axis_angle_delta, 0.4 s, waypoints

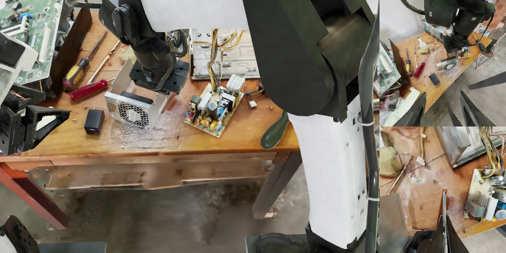R 352 22 58, 29 -12 -95, -41 -91 -1, 3. L 222 199 170, 62 -57 -53, -67 -74 1, 56. Camera -82 -1 542, 57 -4 -82, -4 -100 2

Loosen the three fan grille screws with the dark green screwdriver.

right position: 0.0 -0.1 -1.2; rotation: -1.00 0.03 0.09 2.3; gripper: 0.0
left gripper: 5.7
